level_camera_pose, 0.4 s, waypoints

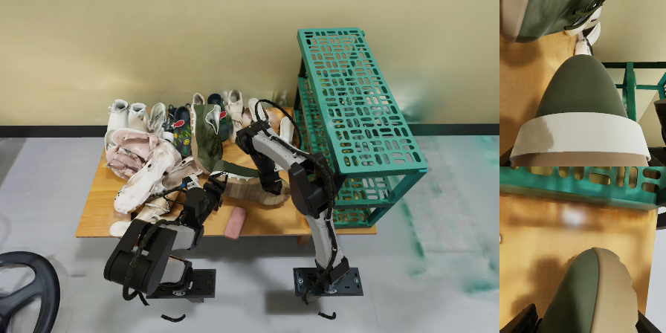R 97 854 460, 38 92 -13, 10 -18 -98, 79. L -84 842 459, 42 29 86, 20 -95 22, 79. Camera 953, 1 85 53, 100 -1 0
R524714365538592487510482402079 L479710365542529586520405522079

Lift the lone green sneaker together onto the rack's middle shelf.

R524704364538592497518489402038 L480701362538521590519403515038
